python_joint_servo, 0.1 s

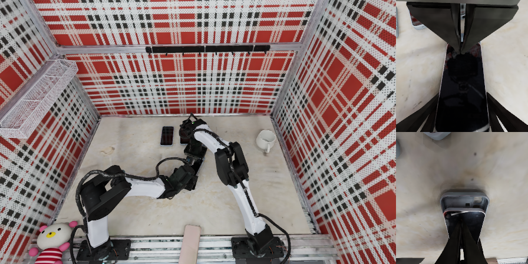R joints 31 138 121 -74 -5 54, 395 -55 33, -7 6 -100, -40 -92 -2, 0. L joints -54 111 55 8 -22 -23, 316 -25 14, 65 -28 -71, -39 -92 0, 74. Camera -119 -69 881, 64 -1 -77, -1 -100 0
right.servo_j([0.534, 2.414, 2.119, -1.294, -0.085, 0.945])
right.gripper.move(0.000)
left.servo_j([-0.941, 1.943, 0.952, 0.133, -0.377, -0.397])
left.gripper.move(0.074)

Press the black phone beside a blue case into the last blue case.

right.servo_j([0.497, 2.445, 2.316, -1.506, -0.093, 0.901])
right.gripper.move(0.012)
left.servo_j([-0.942, 1.944, 0.950, 0.137, -0.379, -0.399])
left.gripper.move(0.072)
